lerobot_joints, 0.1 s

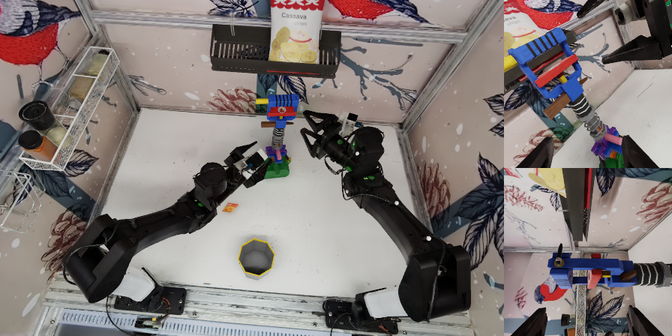R joints 16 86 62 22 -29 87, 432 -102 336, 71 70 -4, 0 -5 -100, 67. L joints -38 85 44 41 1 27, 366 17 275, 79 -62 -2, -56 -69 -46, 57. Camera -92 14 935, 53 3 -85, 8 -100 1
{"right_j1.pos": 16.2, "right_j2.pos": 85.7, "right_j3.pos": 62.3, "right_j4.pos": 22.3, "right_j5.pos": -29.5, "right_j6.pos": 86.7, "right_grip.pos": 75, "left_j1.pos": -37.6, "left_j2.pos": 84.6, "left_j3.pos": 44.0, "left_j4.pos": 41.2, "left_j5.pos": 0.7, "left_j6.pos": 26.7, "left_grip.pos": 64}

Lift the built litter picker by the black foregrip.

{"right_j1.pos": 17.3, "right_j2.pos": 89.0, "right_j3.pos": 64.6, "right_j4.pos": 25.8, "right_j5.pos": -30.6, "right_j6.pos": 90.3, "right_grip.pos": 76, "left_j1.pos": -37.1, "left_j2.pos": 93.8, "left_j3.pos": 47.8, "left_j4.pos": 47.8, "left_j5.pos": -1.8, "left_j6.pos": 11.8, "left_grip.pos": 65}
